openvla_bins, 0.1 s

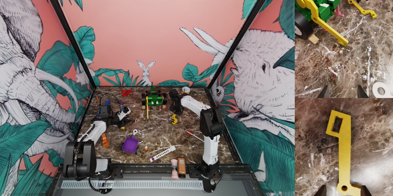R 233 115 978, 12 45 89, 82 46 -34, 42. L -132 149 851, 72 4 70, 49 68 -54, 35. Camera 880, 2 -63 -77

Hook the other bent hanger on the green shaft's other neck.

128 130 132 128 128 128 121 128 128 128 128 128 128 98
